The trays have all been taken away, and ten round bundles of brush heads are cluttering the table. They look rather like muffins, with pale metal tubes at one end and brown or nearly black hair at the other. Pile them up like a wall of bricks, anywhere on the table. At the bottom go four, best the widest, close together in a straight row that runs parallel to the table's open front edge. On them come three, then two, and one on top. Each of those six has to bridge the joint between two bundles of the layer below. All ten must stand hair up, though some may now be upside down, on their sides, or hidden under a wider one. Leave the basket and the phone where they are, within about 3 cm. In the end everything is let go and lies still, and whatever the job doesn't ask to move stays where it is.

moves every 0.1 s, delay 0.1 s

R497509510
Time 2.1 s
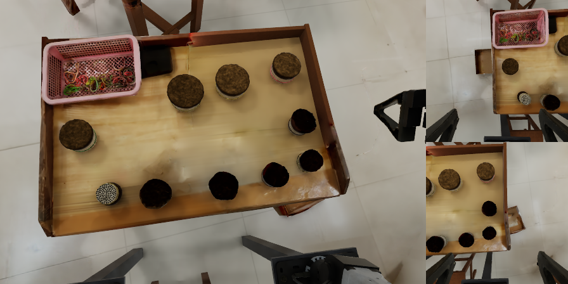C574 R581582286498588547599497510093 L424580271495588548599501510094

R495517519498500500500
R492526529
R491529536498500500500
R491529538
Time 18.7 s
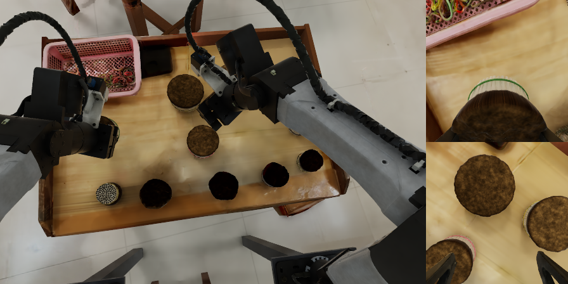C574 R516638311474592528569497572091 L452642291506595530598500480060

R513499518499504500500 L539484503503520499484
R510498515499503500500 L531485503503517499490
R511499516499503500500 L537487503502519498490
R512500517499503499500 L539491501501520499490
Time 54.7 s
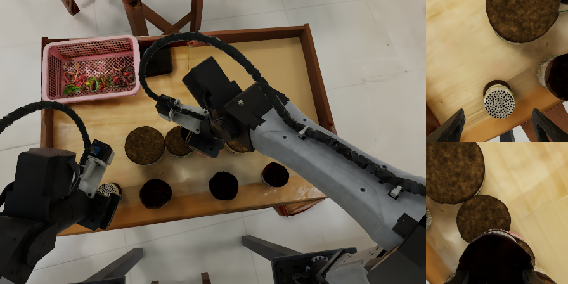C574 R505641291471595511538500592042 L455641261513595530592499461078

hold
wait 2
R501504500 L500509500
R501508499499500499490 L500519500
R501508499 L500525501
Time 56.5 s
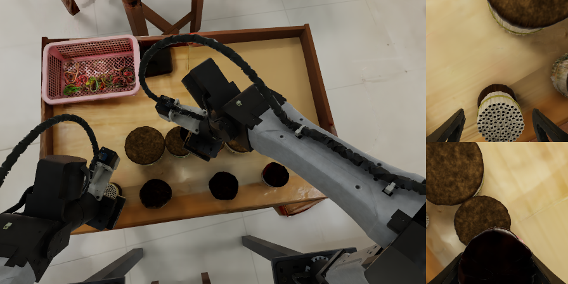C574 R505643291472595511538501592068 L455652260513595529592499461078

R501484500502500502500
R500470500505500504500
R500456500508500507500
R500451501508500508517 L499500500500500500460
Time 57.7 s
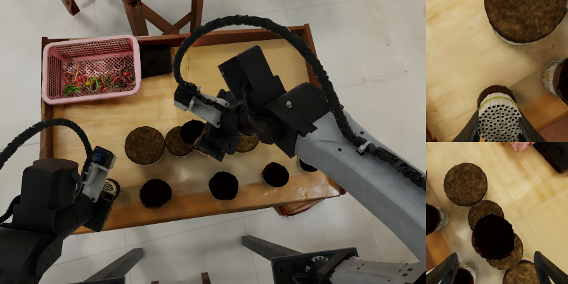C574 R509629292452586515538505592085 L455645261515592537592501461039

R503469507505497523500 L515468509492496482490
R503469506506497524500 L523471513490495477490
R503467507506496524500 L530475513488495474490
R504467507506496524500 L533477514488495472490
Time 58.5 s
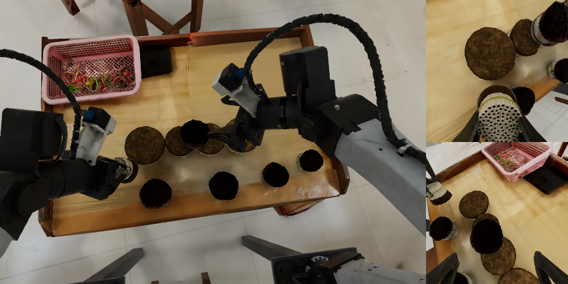C574 R515623296423562516534518592085 L467633272545586524588462472039

R506465506507496524500 L535474522489493470490
R507465506506496524500 L535472524490493470490
R508465505506496524500 L535471525490493469490
R508465505506496523500 L536469526491494469490
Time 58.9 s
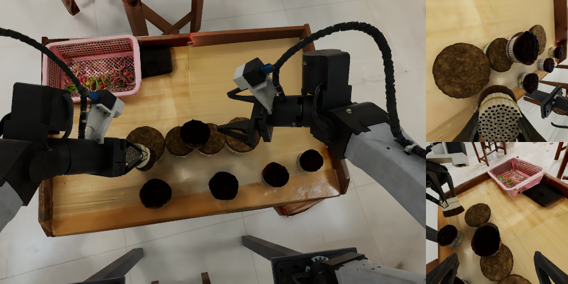C574 R518619298412545517529522593085 L476629278563575518578439485039

R508468504505496523500 L536468526491494469490
R508470504504496521500 L536468526491494469490
R508472504504497520500 L537467527491495469490
R507475505503497518500 L537466527491496469490
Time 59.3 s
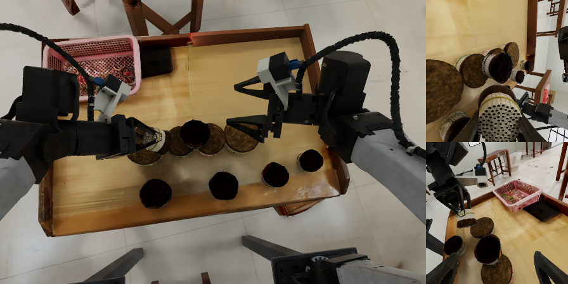C574 R521614300406529517524524594085 L483625285577562517563422497039

R507478504503497516500 L537464528492496469490
R506478505503497514500 L535463528493496469490
R506479504504498512500 L534463527493496470490
R506479504504498511500 L531468523492497471490
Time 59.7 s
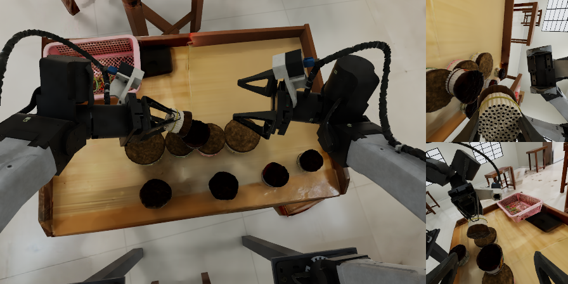C574 R523611301402513515518528594085 L494619294590539519538408511039

R507480503504499510500 L529471521492497473490
R506482504503499509500 L527471519493498475490
R506482503503499507500 L524470516495499477490
R505483503503500506500 L519471512498499481490
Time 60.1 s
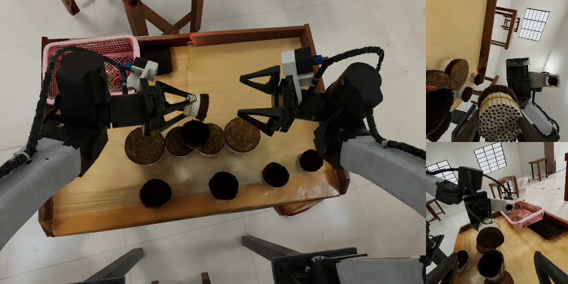C574 R524609302401504514514529595085 L503615301595520522515404523039

R504485502503500505500 L516474508499500483490
R503488502503501504500 L513478505499500486490
R503491502502501504500 L512482505499500488490
R503491502501501503500 L510486504499499490490
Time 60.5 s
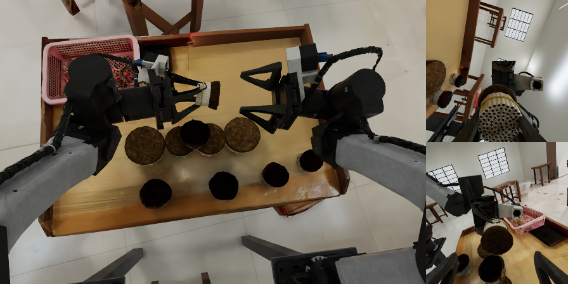C574 R524607303401499512512527596085 L508611304597507522501404527039

R503492502501502503500 L509487504500499491490
R503492502501502503500 L509488504500498492490
R503494503501502503500 L509489505500498492490
R502497504 L507490504500499494490
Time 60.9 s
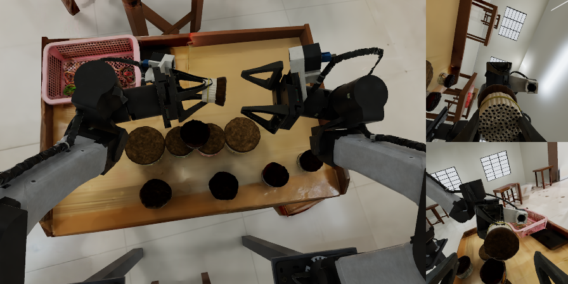C574 R524605302401497512510526596085 L511609304597501523494405530039

R501499504 L504492503501499496490
R500498503 L501491502502499497490
R500499503 L501491502503499498490
R500500503 L501492502503499498490
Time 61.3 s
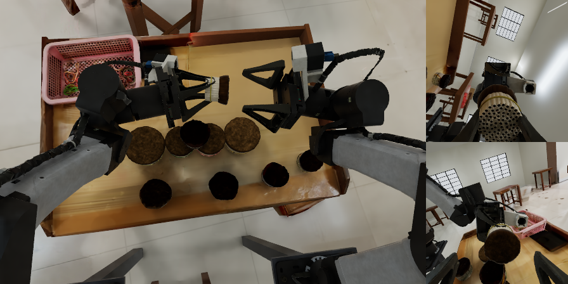C574 R525604303401495512511526596085 L512609305597498524491405531039

L501493502503500498490
L501494501
L501496501
L501497501
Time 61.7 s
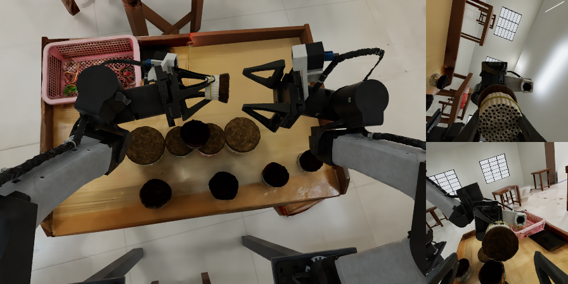C574 R525604303401495513511527596085 L512607305597497524489405529039

L501498501
hold
hold
hold
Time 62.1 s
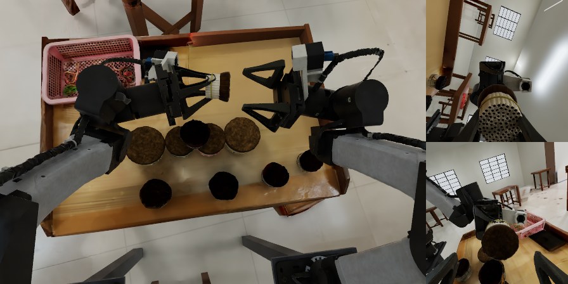C574 R525605303401495513512527596085 L512607305597496524489405528039

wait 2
R490503503
R480506506
R473507507
R467507504
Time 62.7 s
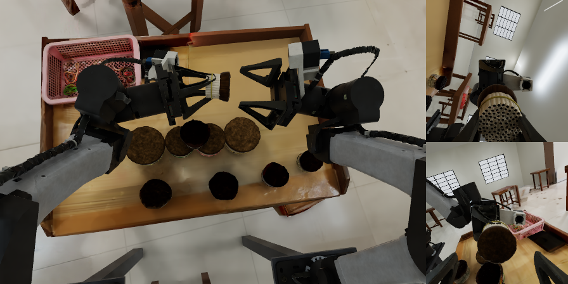C574 R522605305401495514512527596085 L512607305597496524489405528039

R474505503
R481503503
R491502503
R495501502
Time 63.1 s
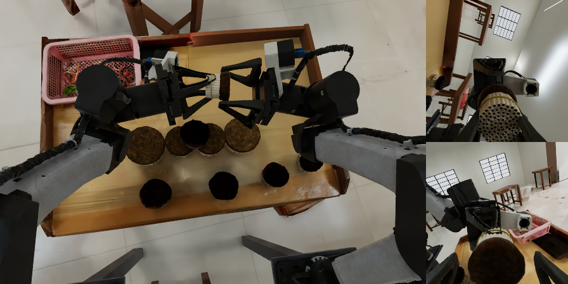C574 R514607305401495513511528595085 L512607305597496524489405528039

R497501501
R497500500
R497500499
R497499498
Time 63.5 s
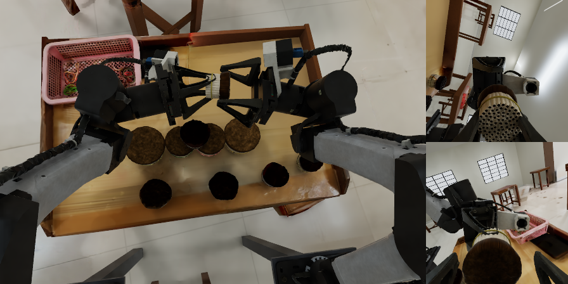C574 R514607306401495515513528595085 L512607305597496524489405528039

R497499498
R498499499
R499499499501500500460
R500499500500500500460
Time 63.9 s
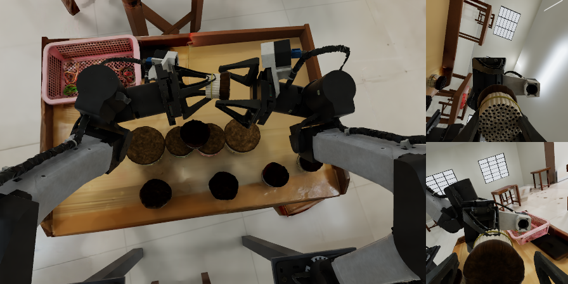C574 R513607306401495514512527596085 L512607305597496524489405528039

R500500500500500500460
R500500500500500500478
R500500500500500500479
R500500500500500500479
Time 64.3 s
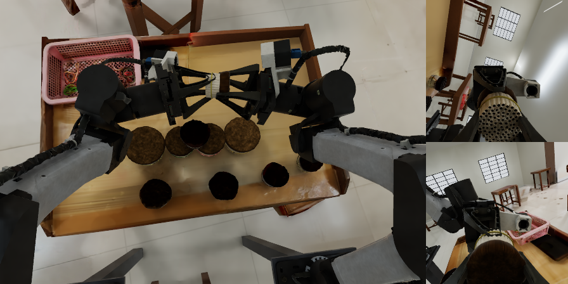C574 R513607306401495514512527596048 L512607306597496525489405529039

R500500500500500500479
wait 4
L501500499500500500537
L501500499500500500537
L500500499500500500524
hold
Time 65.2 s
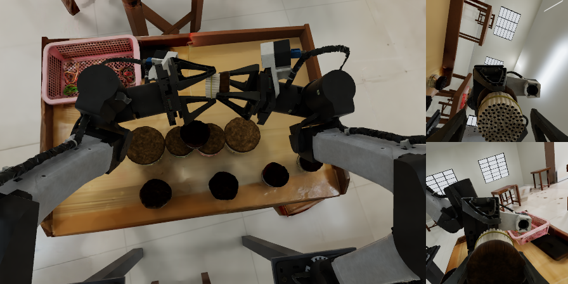C574 R513607306401495514512527596048 L512607305597496524489405529074

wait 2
R510498499 L486501497500499500507
R520496498 L473501493500499500507
R524502495498505496490 L468504487502502505500
R525507491495510493490 L465502484506504510500
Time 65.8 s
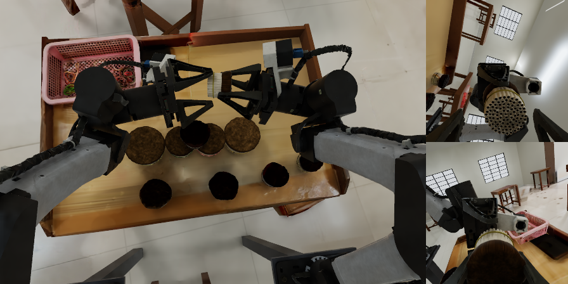C574 R515608306401496515513527595048 L509609304597497524490405530081

R517512485494512489490 L474499481510506514500
R511515487495513486490 L483504477511508516500
R508522490495512483490 L488512476509509517500
R507530491493512480490 L489517478507509517500
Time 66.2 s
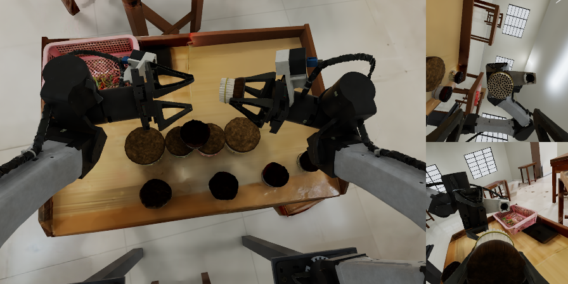C574 R521608303404505526527528592048 L501608301598507520503402521081

R505533489492509478490 L488518478507508518500
R504533487492507476490 L488517475508508519500
R504530487493505475490 L487517472509509520500
R504523489496503475490 L486518470510509522500
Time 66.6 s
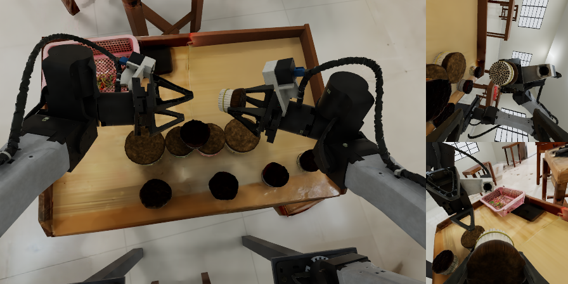C574 R522616301410527535542527587048 L499613296597522513521403511081

R504519489497500475490 L485520469511509524500
R505517489497499475490 L484521468511509525500
R505517488497497476490 L485520468512509525500
R505516487497496476490 L485519468512510526500
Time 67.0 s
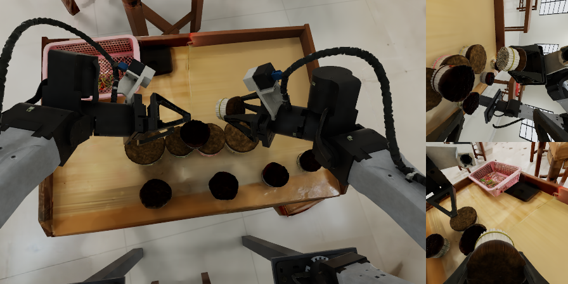C574 R522622300420550534549519585048 L495618289591541509541409497081

R505516488497494477490 L486518469513510526500
R504516489497493477490 L487517469512510526500
R504518489496492477490 L486518470512510526500
R505520488495492477490 L484521469511510526500
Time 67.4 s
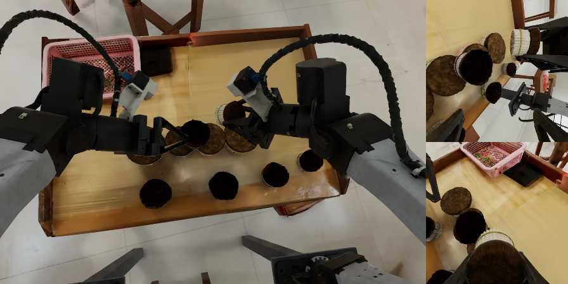C574 R522624298431565531548509587048 L493622283581558508558421482081

R505519488495491477490 L483525468510509526500
R505517489495490478490 L482525469510509526500
R504516489494489479490 L482524470510508527500
R505516489494489479490 L481523473510508527500
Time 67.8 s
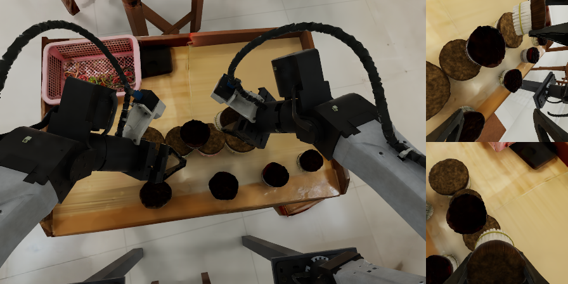C574 R522630297447582522540501592048 L490627274565576509573442463081

R505516489494488479490 L480523474511508527500
R505515488493487479490 L479524475511507527500
R505514489493488481490 L479523477510506525500
R506512489493489484490 L481521481509505523500
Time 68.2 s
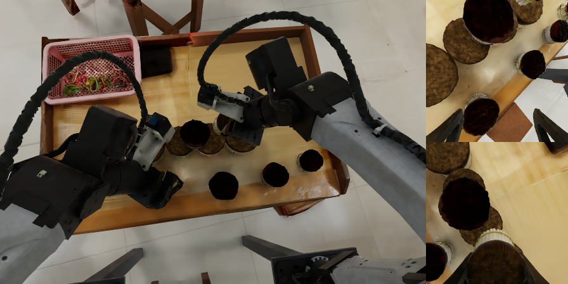C574 R521633297463592514529497596048 L488632267547587514579465449081

R506510488493490486490 L482517486508504520500
R506507489494493490490 L485512492506502514500
R504507490495495493490 L486510495506501512500
R503508490495496495490 L488510496505501510500
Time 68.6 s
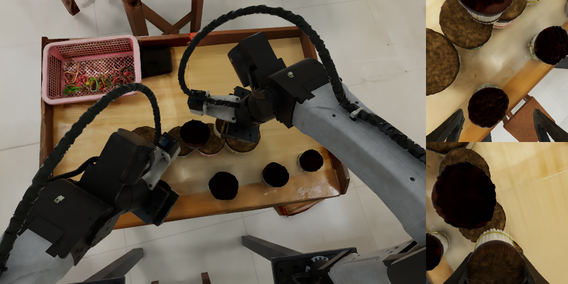C574 R522636296475596508519497598048 L485637262533593518580483443081

R501510492495496495490 L490510494505501510500
R499511493495496496490 L490510494505501510500
R498510493496496496490 L490510495505501510500
R499509493496496496490 L490509496505501509500
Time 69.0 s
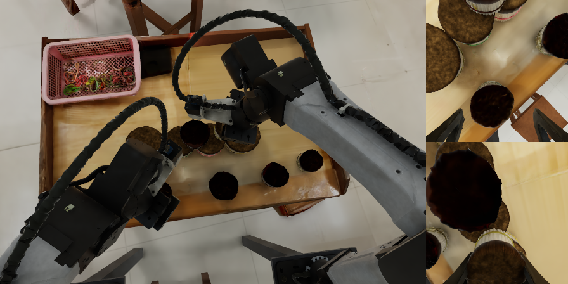C574 R522639295479598506516497599048 L484639261526594521579491440081

R499505493496497498490 L491507497504500507500
R500503494496498499490 L491504498503500505500
R501501494496499499490 L492502498502499503500
R501501494497500500490 L493502498
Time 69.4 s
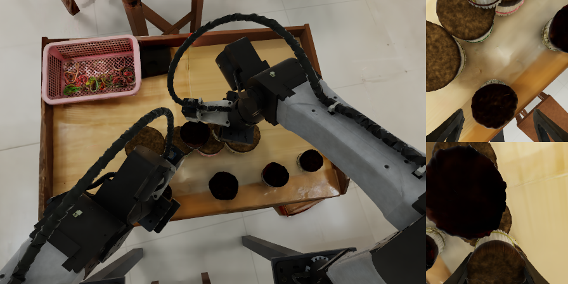C574 R521640295482598505513497599048 L484641261522595523579497438081

R501501493497500500490 L493502497
R501502493496500500490 L493502497
R501502493496500500490 L494502497
R500501494497500500490 L496501499
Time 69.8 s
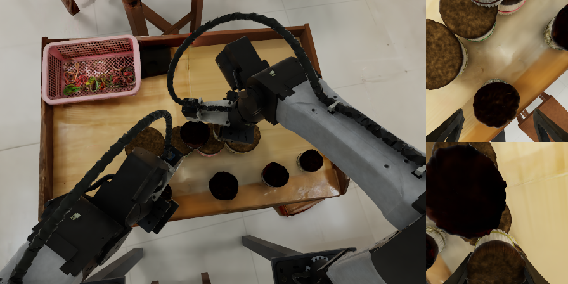C574 R522640295482598505513498599048 L483641260521595524579498438081

R499501495 L497501499
R498501497 L498501499
R498501498
hold
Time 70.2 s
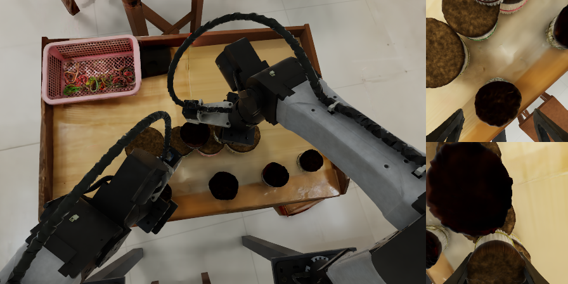C574 R522640294482598503513499599048 L482641260520595525579499439081

hold
hold
hold
hold
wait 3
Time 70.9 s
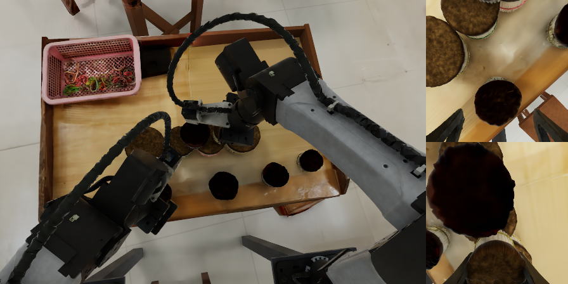C574 R521640294482598502513500599048 L482641260520595525579499439081

hold
R500505499499500500490 L501511500
R500509499497500499490 L500522500
R500509499 L501529502
R500506500 L503531506
L506523509503500498500
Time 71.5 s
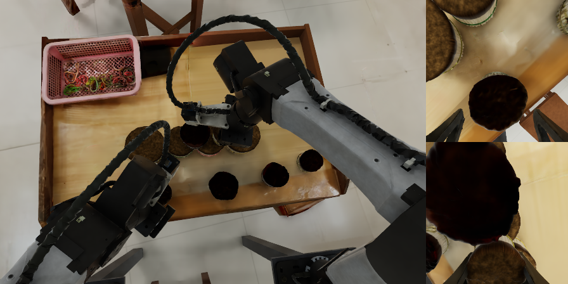C574 R521643294483599500513502599048 L480648258518596522579499439081

L507516510504500498500
L508506510504500497500
L507502510503500498500
R500499500500500501528 L505501508
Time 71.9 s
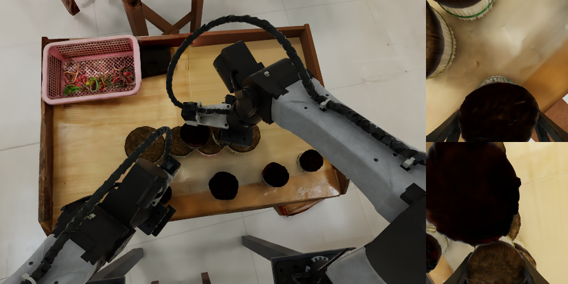C574 R521643294483599500513502599048 L481653258519595523579499439081

R500499500500500501528 L504502506
R500499500500500500521 L503501505
L503501505
L503500505
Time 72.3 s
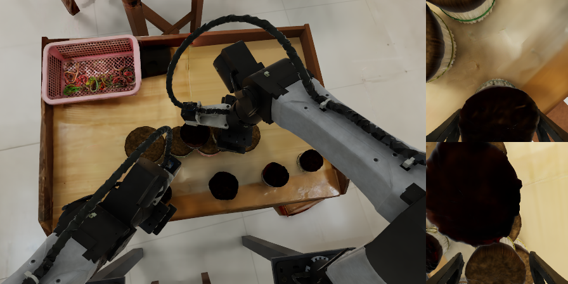C574 R521643293482598500513503599074 L481653259519595523579499439081

L503500504
R501492501502500501500 L502499503
R501484501504500502500 L502498503
R500469501508500504500 L501498502
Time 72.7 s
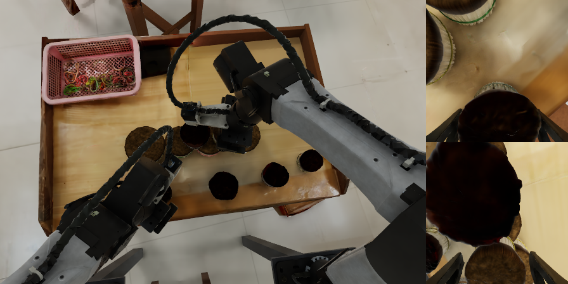C574 R521643293482598500513503599074 L482654259519595524579499439081

R500455502511500506500 L501498502
R502451500511503506500 L501498501501500499460
R505455498508506505500 L501498501501500499460
R514471492504514503500 L501499501501500500464
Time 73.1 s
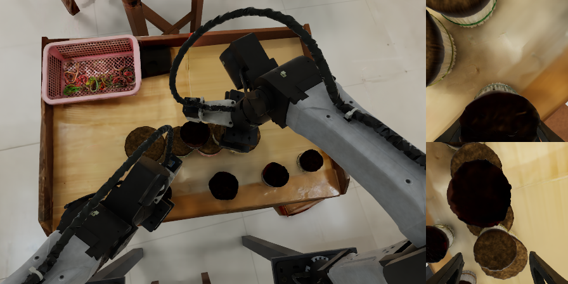C574 R521634293478597507513496599074 L482654260520595524579499439057

R523484487502521503500 L500499500500500500475
R530494481502526502500 L500487501504500497475
R534499482503529502500 L500475501507500495475
R531501487504530503500 L501465501506500496490
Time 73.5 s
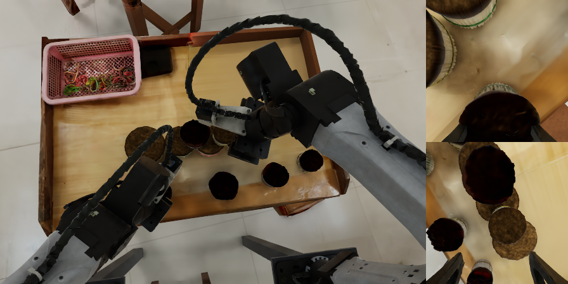C574 R527630286478597509530498595074 L482652260521594526579499439052

R530502490505530503500 L500464499503500498490
R527502493506529503500 L499468508
R525502495506527503500 L497470516497500502490
R521501498506523503500 L496475519496500503490
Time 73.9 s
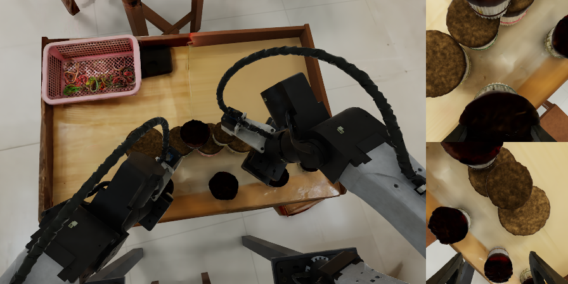C574 R536633279480597514554499584074 L484640264525591532579500439052

R521501498506523503500 L496484524494501504490
R521502497506523502500 L497491526493502504490
R520502497505521502500 L497494525493502503490
R521503497505522502500 L499496529494502502490
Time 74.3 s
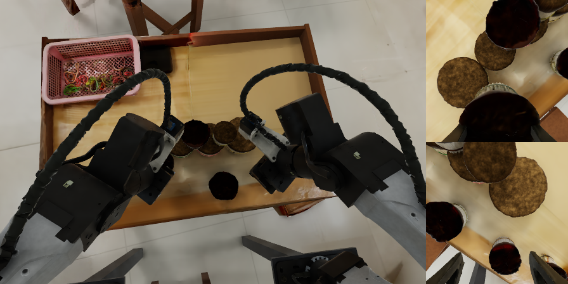C574 R542635275482597519570499571074 L484633275521593531580502440052

R521505497505521502500 L501498528494502501490
R520505497505520501500 L503500527495502501490
R515502500506515501500 L502502516495502500490
R512502504506514501500 L503509507496502500490
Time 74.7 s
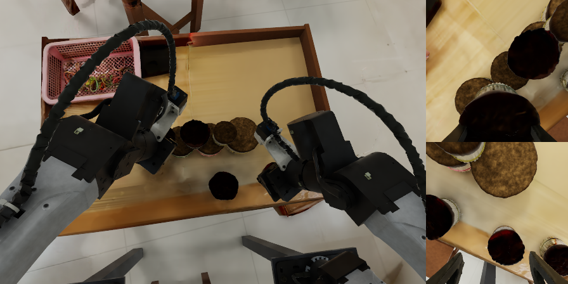C574 R547638271484596521581500558074 L484632287519594529580502440052

R510503504506513501500 L503514501496502500490
R510504504506512501500 L504517501496501500490
R509503504506511500500 L505517502497501499490
R508501505506509500500 L506514503
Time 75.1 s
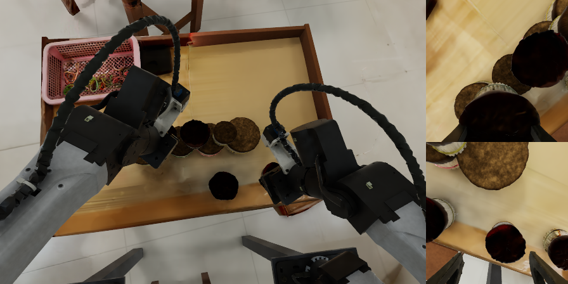C574 R549640270485596523587501550074 L485635288518595526579502439052

R507500506506508500500 L506512503
R507501506506508500500 L506512502
R508501505506508500500 L506514500
R508501505506508500500 L505515500
